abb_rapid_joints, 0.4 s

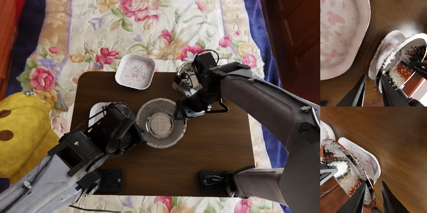R joints 19 96 55 -52 -29 -5, 219 -63 41, -20 45 -87, 34 -80 -49, 34. L joints -40 54 26 -37 9 -72, 149 79 47, 22 -38 -90, 45 -78 44, 33. Camera 86 1 609, 28 1 -96, 2 -100 -1
T_ROB_R: MoveAbsJ [18.8,95.6,55.5,-51.9,-28.7,-5.0], vmax, fine, tool0;
T_ROB_R: g_MoveTo 34.2;
T_ROB_L: MoveAbsJ [-40.1,53.5,26.4,-37.3,8.9,-72.2], vmax, fine, tool0;
T_ROB_L: g_MoveTo 33.4;

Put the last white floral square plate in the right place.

T_ROB_R: MoveAbsJ [14.4,94.9,69.8,-67.3,-28.9,-4.8], vmax, fine, tool0;
T_ROB_R: g_MoveTo 34.1;
T_ROB_L: MoveAbsJ [-35.5,44.2,38.9,-58.3,11.3,-68.5], vmax, fine, tool0;
T_ROB_L: g_MoveTo 34.2;
